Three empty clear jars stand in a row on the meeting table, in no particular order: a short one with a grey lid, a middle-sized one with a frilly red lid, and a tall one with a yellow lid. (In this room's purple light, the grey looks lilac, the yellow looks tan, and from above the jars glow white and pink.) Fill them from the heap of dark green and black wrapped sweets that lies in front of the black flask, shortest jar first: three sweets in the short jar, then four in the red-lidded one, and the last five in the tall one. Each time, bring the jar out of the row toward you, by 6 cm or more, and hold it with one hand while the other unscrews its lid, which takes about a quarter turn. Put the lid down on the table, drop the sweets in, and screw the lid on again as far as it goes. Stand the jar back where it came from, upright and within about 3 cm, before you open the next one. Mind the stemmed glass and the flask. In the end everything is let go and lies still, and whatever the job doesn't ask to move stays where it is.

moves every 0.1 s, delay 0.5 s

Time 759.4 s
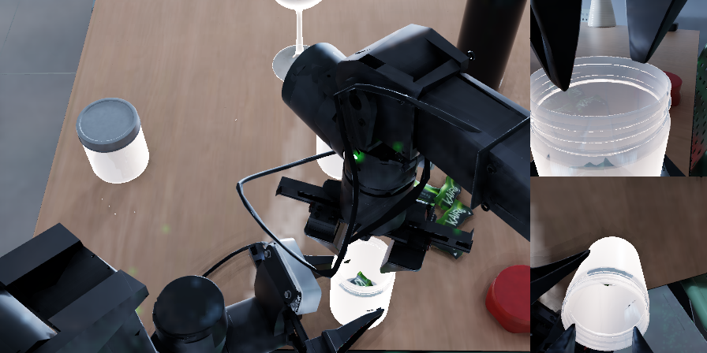C554 R517651333500600502592501462035 L518665335592502539539501408063

R546499539513443501500 L499504500
R544502540514440501500 L499503500
R533502532512449501500 L499503500
R523500525510458502500 L499504500
R511498516506471502500 L499504500
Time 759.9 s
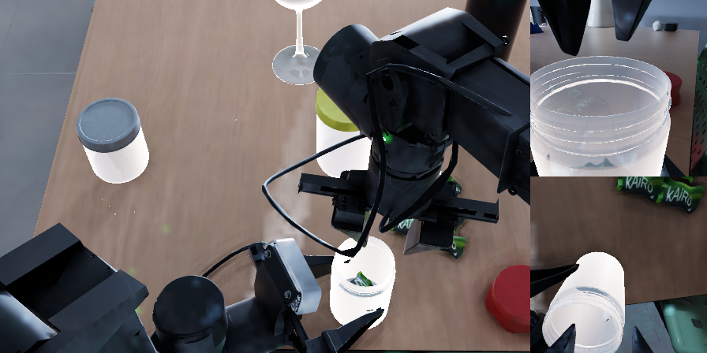C554 R530650341498600507600502501035 L518665335592502539539501408063

R506498510504480502500 L499503500
R500498505503489502500 L499504500
R498499503501495502500 L499504500
R496499501501498502500 L499503500
R496499501 L499504500
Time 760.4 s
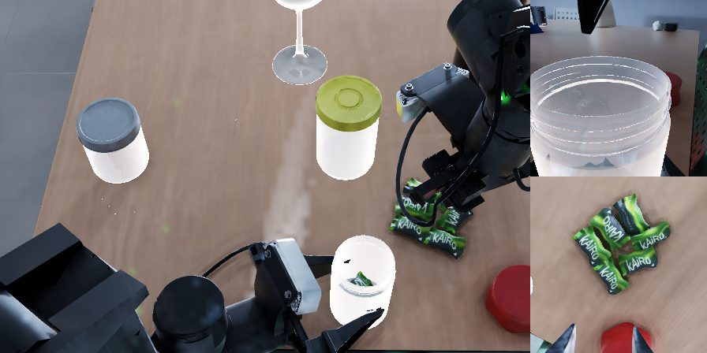C554 R545651353490598516581498559035 L518665335592502539539501408063

R497499501 L499504500
R496499501 L499503500
R497499500 L499504500
L499504500
L499503500
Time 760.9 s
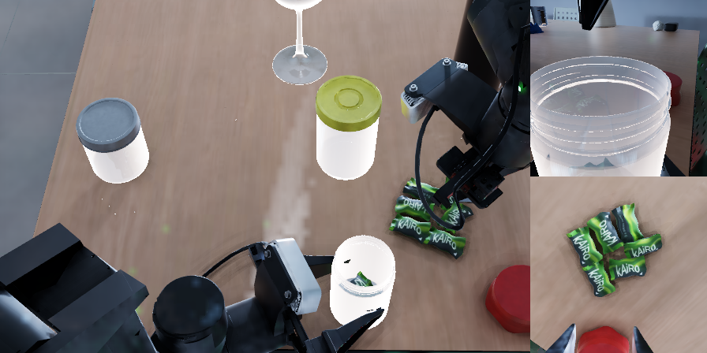C554 R546651354489598517577498563035 L518665335592502539539501408063

L499503500
L499504500
L499504500
L499503500
L499503500
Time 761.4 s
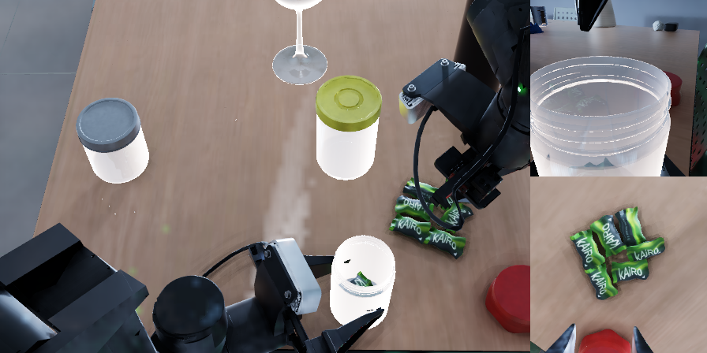C554 R545651354487598517577499564035 L518665335592502539539501408063

R501503505498511501500 L499504500
R501505510497521503500 L499504500
R502513518494541505500 L499504500
R504519522491555506500 L499504500
R505526525490563506500 L499504500
R506528524489564506500 L499503500
R506532520489556504500 L499503500
R506534515489547502500 L499504500
R506533509490532500500 L499504500
R505530504492520498500 L499504500
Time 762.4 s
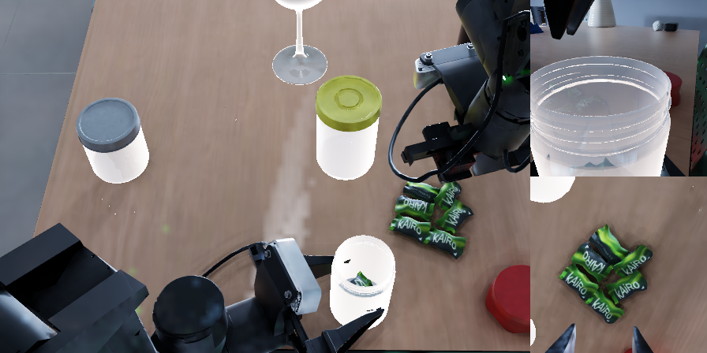C554 R544658363490598516599510500035 L518666335592502539539501408063

R505523501494510498500 L499503500
R504519500495505498500 L499503500
R504513499497502498500 L499504500
R504510499498502498500 L499504500
R504506499 L499503500
